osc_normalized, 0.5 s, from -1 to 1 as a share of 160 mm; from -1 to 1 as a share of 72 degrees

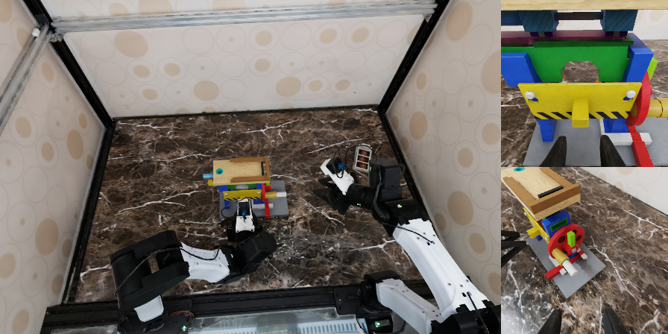R 273 -179 200, 56 64 -53, 76 -66 -1, 34. L 263 40 100, 97 -1 -26, -1 -100 0, 30. Camera -113 46 927, 54 -4 -84, -7 -100 0

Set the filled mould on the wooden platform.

[0.016, -0.009, 0.002, 0.000, 0.006, -0.008, 0.26, 0.001, 0.002, 0.001, 0.000, 0.000, 0.000, 0.35]
